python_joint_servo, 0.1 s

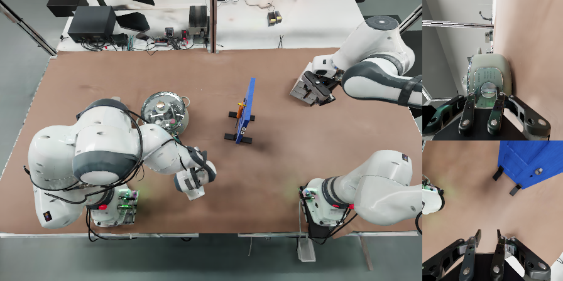R joints 55 -33 -37 -146 -22 118 -86, 383 -418 281, 0 0 -100, 86 51 0, 40. L joints -65 40 -18 -133 80 82 -86, 294 222 81, 93 37 -10, -8 -5 -100, 41. Camera -51 22 935, 35 1 -94, 0 -100 -1
right.servo_j([0.956, -0.579, -0.644, -2.554, -0.385, 2.056, -1.493])
right.gripper.move(0.040)
left.servo_j([-1.136, 0.707, -0.317, -2.321, 1.404, 1.431, -1.508])
left.gripper.move(0.041)

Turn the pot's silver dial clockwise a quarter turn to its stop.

left.servo_j([-1.122, 0.671, -0.322, -2.377, 1.459, 1.477, -1.322])
left.gripper.move(0.002)
